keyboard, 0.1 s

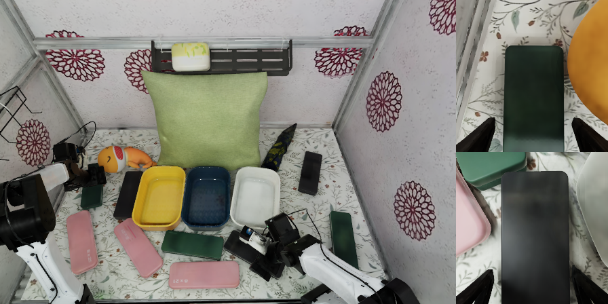R 98 856 281, -40 90 20, 49 2 87, 86. L -524 846 560, -11 89 45, 97 0 24, 86. Camera 878, 0 77 64, 100 0 0

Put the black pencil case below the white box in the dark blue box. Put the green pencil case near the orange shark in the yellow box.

R> f3 L> f2
